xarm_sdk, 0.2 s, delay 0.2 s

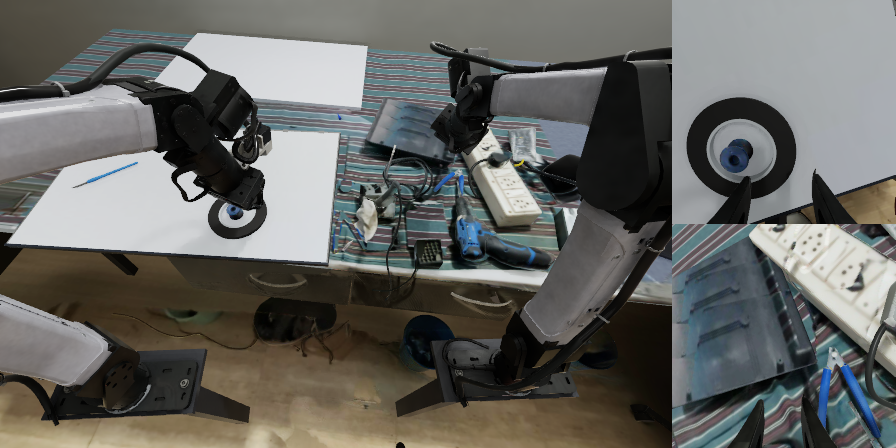R 483 -308 115, 57 -23 -79, -62 -75 -24, 25. L 292 139 130, 28 -16 -94, -48 -88 1, 41. Camera -82 -1 561, 59 -5 -81, -4 -100 3
right.set_servo_cartesian([482.8, -307.9, 115.5, -163.4, -34.5, -49.5])
right.set_gripper_position(229)
left.set_servo_cartesian([292.4, 138.5, 129.9, 179.5, -19.1, -28.3])
left.set_gripper_position(382)

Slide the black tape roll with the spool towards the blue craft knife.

right.set_servo_cartesian([478.7, -315.2, 101.6, -164.8, -34.1, -50.3])
right.set_gripper_position(226)
left.set_servo_cartesian([292.4, 138.5, 129.7, 179.5, -19.1, -28.3])
left.set_gripper_position(386)
